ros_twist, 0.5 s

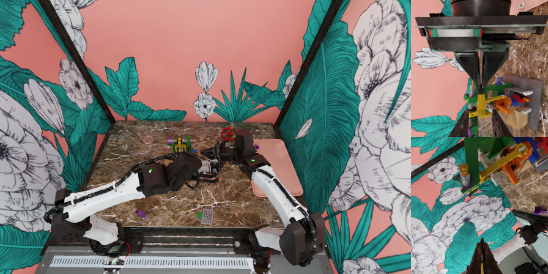R 294 -59 294, 27 92 -29, -55 -10 -83, 4. L 254 -30 319, 81 -32 -49, -55 -11 -83, 29. Camera -122 -60 910, 63 -1 -78, 1 -100 2

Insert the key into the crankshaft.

right_twist: {linear: {x: 0.000, y: 0.000, z: 0.000}, angular: {x: 0.00, y: 0.00, z: 0.00}}
right_gripper: {position: 0.000}
left_twist: {linear: {x: 0.017, y: -0.006, z: -0.010}, angular: {x: 0.00, y: 0.00, z: 0.00}}
left_gripper: {position: 0.028}
